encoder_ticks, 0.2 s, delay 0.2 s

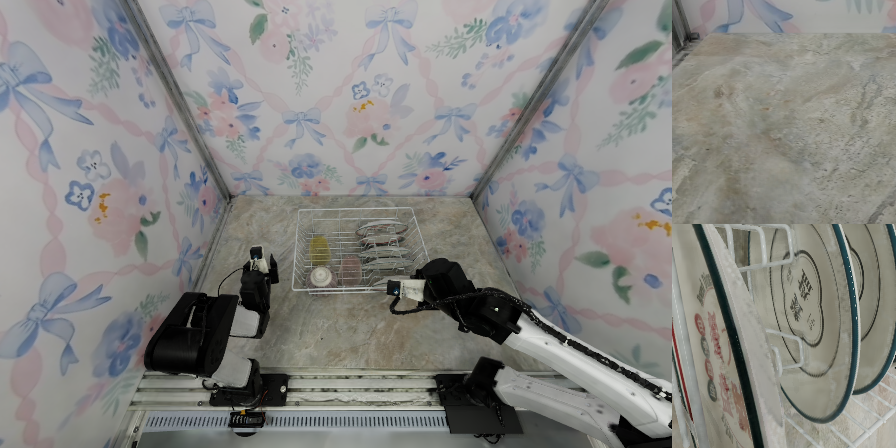R joints 44 58 46 -37 20 -54, 244 -148 179, 67 19 -71, 74 -8 67, 5. L joints -4 91 11 67 -15 2, 358 322 98, 95 19 -23, 18 -98 -8, 56. Camera -49 75 796, 62 0 -78, 0 -100 0
2552,2704,2574,1626,2277,1439,5,1999,3085,2176,2810,1873,2072,56

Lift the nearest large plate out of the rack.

2554,2699,2625,1577,2278,1450,0,2011,3017,2166,2702,1963,2039,56
